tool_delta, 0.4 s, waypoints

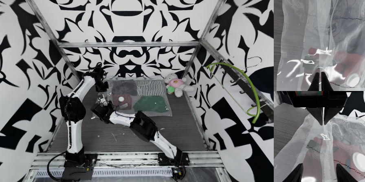R -250 700 440, -19 43 88, 95 -14 27, 56. L -274 682 554, 10 96 27, 96 -17 23, 3. Camera 801, 0 78 63, 100 0 0

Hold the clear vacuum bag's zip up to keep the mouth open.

R509507498501500501499 L500500500500500500497
